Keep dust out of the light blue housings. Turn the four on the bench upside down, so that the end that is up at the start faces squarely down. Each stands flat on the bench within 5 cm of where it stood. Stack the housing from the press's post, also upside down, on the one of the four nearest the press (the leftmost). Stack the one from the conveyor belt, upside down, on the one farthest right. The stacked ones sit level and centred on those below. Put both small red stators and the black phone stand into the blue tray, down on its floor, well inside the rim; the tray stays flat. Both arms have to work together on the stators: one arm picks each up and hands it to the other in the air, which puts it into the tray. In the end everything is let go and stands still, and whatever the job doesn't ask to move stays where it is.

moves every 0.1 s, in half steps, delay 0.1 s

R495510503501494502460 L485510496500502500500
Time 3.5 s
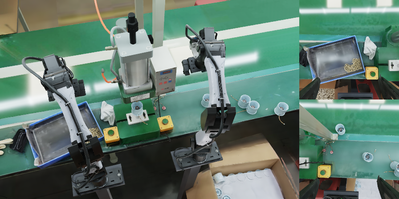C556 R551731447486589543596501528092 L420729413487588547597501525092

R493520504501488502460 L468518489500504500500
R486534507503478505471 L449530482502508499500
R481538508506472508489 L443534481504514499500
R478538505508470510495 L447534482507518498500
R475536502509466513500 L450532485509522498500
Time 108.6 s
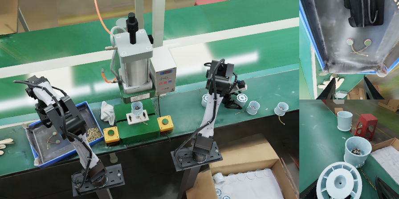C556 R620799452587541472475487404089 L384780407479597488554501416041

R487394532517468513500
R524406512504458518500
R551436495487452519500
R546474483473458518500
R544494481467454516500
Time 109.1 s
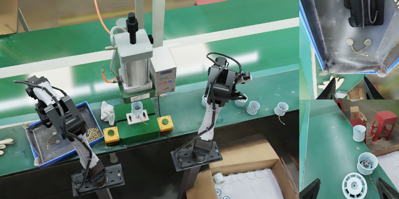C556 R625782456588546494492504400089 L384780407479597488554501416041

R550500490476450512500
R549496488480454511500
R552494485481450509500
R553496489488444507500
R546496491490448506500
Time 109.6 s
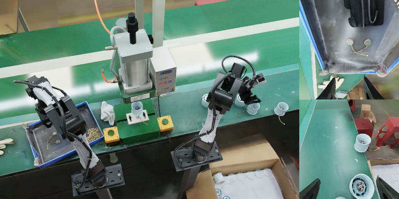C556 R638782451586551509513496401089 L384780407479597488554501416041

R542500490493444504500
R543498493497440503500
R533496494499448502500
R531494494502442499500
R533492494507436498500
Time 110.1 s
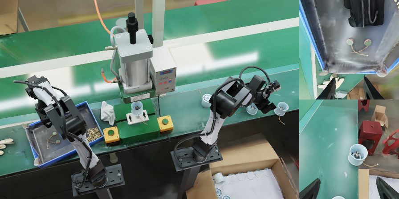C556 R653785443580553529537495407089 L384780407479597488554501416041

R521492497505446497500
R518498501507442496500
R516506500509438496500
R510512501507448498500
R505510503507446496500
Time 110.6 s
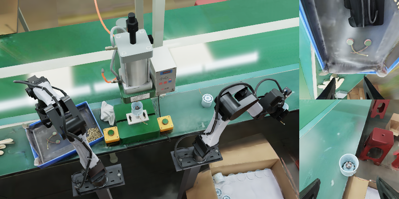C556 R662785435573550547555498417089 L384780407479597488554501416041

R507496512513442491500
R510490509513448491500
R511488521513452489500
R508488533512456487500
R506492533511462489500
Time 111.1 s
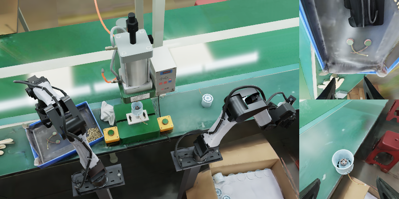C556 R666789432560548564572501431089 L384780407479597488554501416041

R503494530508472492500
R503490530508478492500
R504488530506484491500
R505492528506486491500
R505494528506488493500
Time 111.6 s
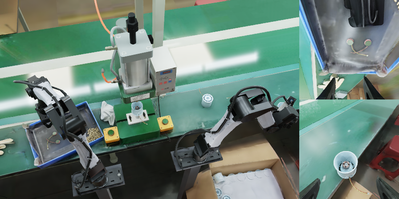C556 R667792434555546570578502438089 L384780407479597488554501416041

R501490527506488493500
R500486525506488493500
R500482523506488493500
R498482522505488495500
R498482522505488495500
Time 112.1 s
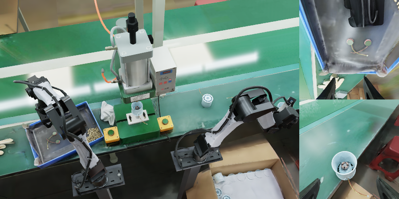C556 R668793434555545571579501438089 L384780407479597488554501416041

R498482522505488495500
R497488518503492497500
R497494512502494499500
R496496509
R496498507
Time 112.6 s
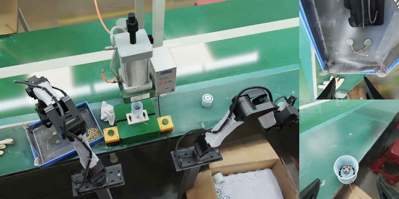C556 R668791436553543573581501441089 L384780407479597488554501416041

R499498504
hold
hold
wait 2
R506512508
R510526517
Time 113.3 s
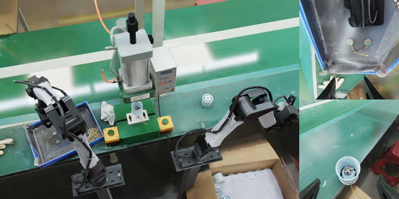C556 R668791437552542574581501442089 L384780407479597488554501416041

R512540524
R513544522
R516536517498506501500
R518524509498506501500
R517520507499508502500
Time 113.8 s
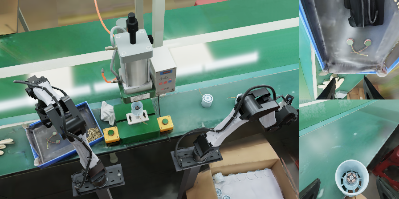C556 R670797443550541576583500444089 L384780407479597488554501416041

R516516502499508502500
R514520504499508504500
R510516501499506504500
R512514501499506502500
R512514501499508502500
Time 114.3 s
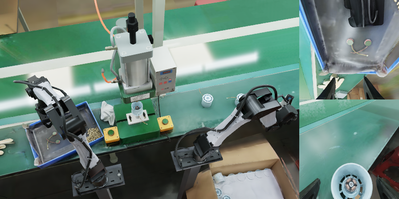C556 R672800445551541576583500444089 L384780407479597488554501416041

R512514503499508502500
R508514500499506504500
R507510496499506504500
R506506493499508504500
R506506493497506503500
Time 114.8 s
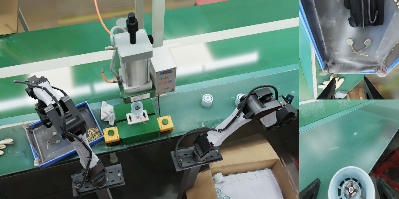C556 R673801446551541576583500444089 L384780407479597488554501416041

R504506493497506503500
R504506493499506502500
R503504495
R501504496
R499504498
